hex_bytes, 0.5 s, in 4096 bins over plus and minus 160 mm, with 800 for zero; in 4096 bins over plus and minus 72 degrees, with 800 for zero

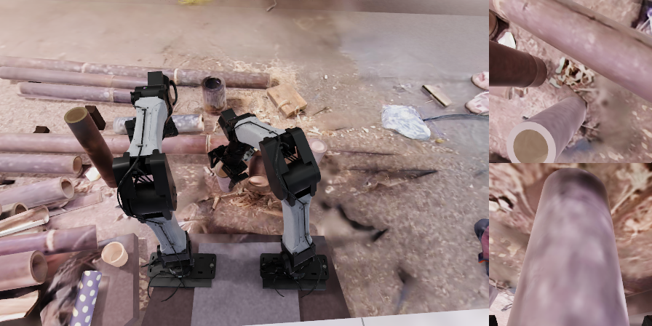R -53 823 466, -35 92 -15, 65 12 -75, 93. L -282 705 534, -44 88 18, 82 32 47, 94. Camera 938, 2 85 53, 100 -3 0

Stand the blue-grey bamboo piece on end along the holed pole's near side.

84482E4A17FD831797010A9BBC0AC57C186C449008
